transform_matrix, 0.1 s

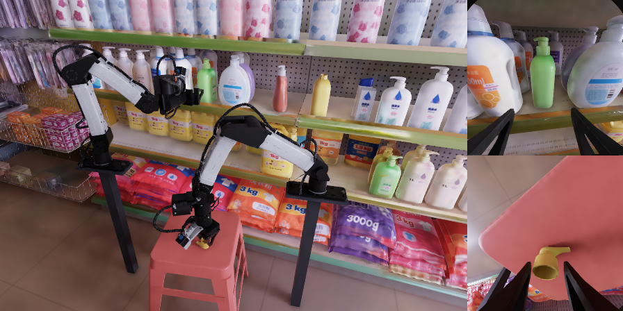R -141 -45 -26, 1 -2 -100, 52 86 -1, 48. L 259 112 404, 97 -23 0, -23 -97 0, 85. Camera -844 -299 774, 84 18 -51, 21 -98 0
right matrix: -0.856 0.516 0.008 -0.141 0.516 0.856 -0.016 -0.045 -0.015 -0.010 -1.000 -0.026; gripper: 0.048
left matrix: 0.005 -0.225 0.974 0.259 0.002 -0.974 -0.225 0.112 1.000 0.003 -0.004 0.404; gripper: 0.085

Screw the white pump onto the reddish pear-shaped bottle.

right matrix: -0.857 0.516 0.006 -0.142 0.516 0.857 -0.008 -0.043 -0.009 -0.004 -1.000 -0.026; gripper: 0.026
left matrix: 0.005 -0.225 0.974 0.259 0.000 -0.974 -0.225 0.112 1.000 0.001 -0.005 0.404; gripper: 0.086
